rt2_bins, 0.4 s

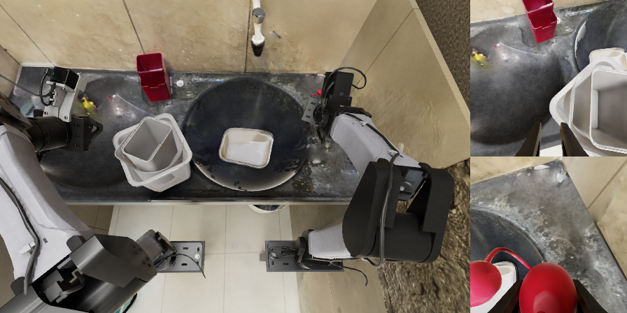R 404 -260 101, 59 -23 -77, -36 -93 1, 49. L 263 318 247, 59 -16 -79, -23 -97 2, 21. Camera -5 14 701, 40 -2 -92, -1 -100 2

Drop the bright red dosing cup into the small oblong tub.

0 118 166 145 128 127 168 130 124 172 135 129 124 153 194
